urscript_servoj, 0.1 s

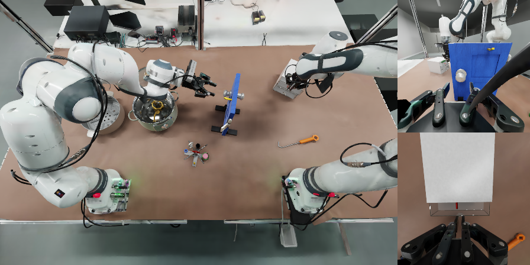R joints 5 8 -5 -134 2 144 32, 522 -521 131, 3 1 -100, -52 -85 -2, 9. L joints -37 34 0 -104 -97 119 136, 463 -57 205, -20 -94 -28, -98 21 0, 56. Camera -51 22 935, 35 1 -94, 0 -100 -1
servoj([0.0898, 0.1450, -0.0918, -2.3385, 0.0386, 2.5186, 0.5523]) # right
rq_move(228) # right
servoj([-0.6405, 0.5921, -0.0036, -1.8132, -1.6994, 2.0758, 2.3789]) # left
rq_move(90) # left

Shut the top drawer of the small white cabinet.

servoj([0.0767, 0.2254, -0.0968, -2.2468, 0.0486, 2.4753, 0.5285]) # right
rq_move(229) # right
rq_move(88) # left
